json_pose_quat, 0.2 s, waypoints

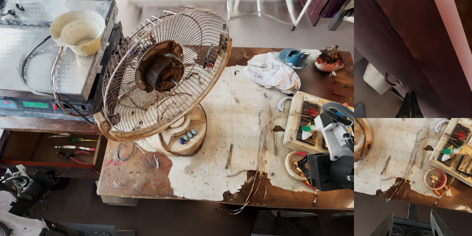R 202 -276 473, 41 7 -91, 17 -99 0, 48. L 215 505 135, 73 3 -68, 60 -52 61, 0. Camera 58 3 960, 44 5 -89, 5 -100 -3
{"right": {"position": [0.202, -0.276, 0.473], "rotation": [0.020, -0.974, -0.081, -0.213], "gripper": 0.048}, "left": {"position": [0.215, 0.505, 0.135], "rotation": [0.182, 0.796, 0.457, 0.353], "gripper": 0.000}}

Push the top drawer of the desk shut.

{"right": {"position": [0.201, -0.276, 0.473], "rotation": [0.017, -0.973, -0.082, -0.213], "gripper": 0.049}, "left": {"position": [0.322, 0.492, 0.144], "rotation": [0.400, 0.622, 0.573, 0.354]}}
